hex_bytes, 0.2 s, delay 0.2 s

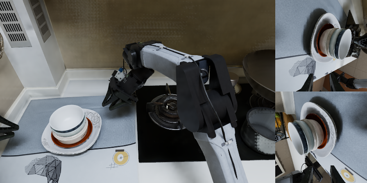R -107 454 449, -70 68 -22, 66 73 17, 30. L -379 446 340, 64 66 38, 63 -74 24, 29. Camera 569, -1 66 75, 100 2 0

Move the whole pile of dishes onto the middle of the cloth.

done
